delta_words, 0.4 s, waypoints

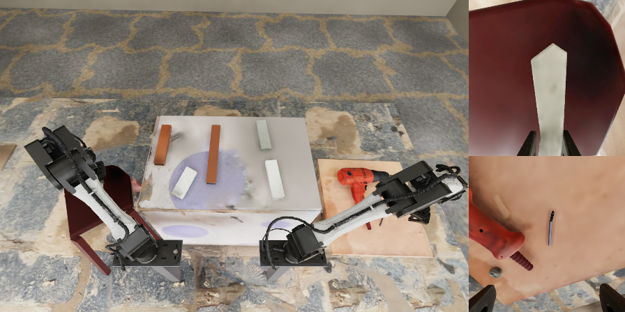R 628 904 347, -7 100 4, 85 8 -53, 93. L -514 904 462, -1 100 7, 93 -2 37, 22. Camera 1007, 1 84 55, 100 -2 0

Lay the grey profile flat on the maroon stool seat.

R right 0 tipright 1 open 1 L left 26 away 2 tipaway 2 ccw 3 tipleft 2 close 22
